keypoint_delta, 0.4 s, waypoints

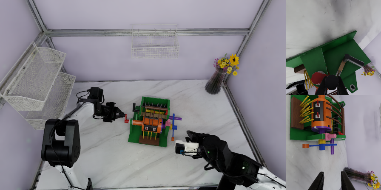R 207 678 328, -36 48 80, 10 -83 55, 26. L -117 772 498, 66 70 26, 14 -45 88, 16. Camera 878, 0 77 64, 100 0 0

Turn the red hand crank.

R500500500500504497500496502 L501502500494510485499495513
